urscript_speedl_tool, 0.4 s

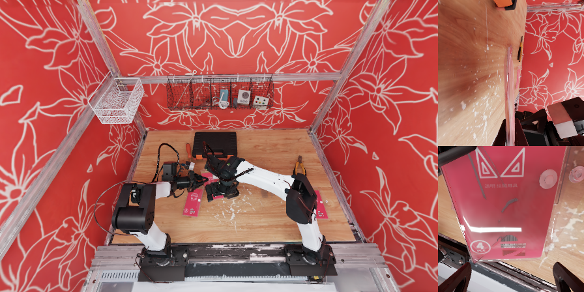R -12 781 341, -24 96 -11, 93 27 26, 93. L -79 789 436, 92 29 25, 28 -96 8, 8. Camera 897, -1 77 64, 100 2 0

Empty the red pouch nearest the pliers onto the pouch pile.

speedl(in_tool([0.001, 0.006, 0.008, -0.03, -0.03, 0.00]), a=5) # right
rq_move(0) # right
speedl(in_tool([0.000, 0.000, 0.000, 0.00, 0.00, 0.00]), a=5) # left
rq_move(255) # left
